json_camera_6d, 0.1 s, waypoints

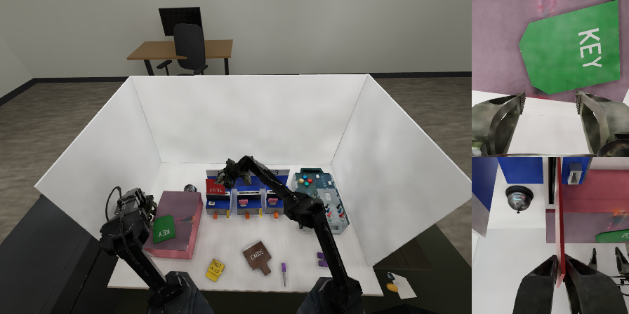R -92 120 963, -67 50 55, -4 72 -70, 3. L -389 297 926, 4 70 71, 8 71 -70, 61. Camera 1010, -3 -69 -72
{"right": {"position": [-0.092, 0.120, 0.963], "rotation": [0.741, 0.492, 0.458, -0.045, 0.716, -0.697], "gripper": 0.003}, "left": {"position": [-0.389, 0.297, 0.926], "rotation": [0.996, -0.081, 0.030, 0.079, 0.709, -0.701], "gripper": 0.061}}

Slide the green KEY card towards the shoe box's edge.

{"right": {"position": [-0.092, 0.120, 0.963], "rotation": [0.741, 0.495, 0.454, -0.052, 0.716, -0.696], "gripper": 0.000}, "left": {"position": [-0.397, 0.310, 0.938], "rotation": [0.998, 0.021, -0.057, -0.055, 0.720, -0.691], "gripper": 0.062}}
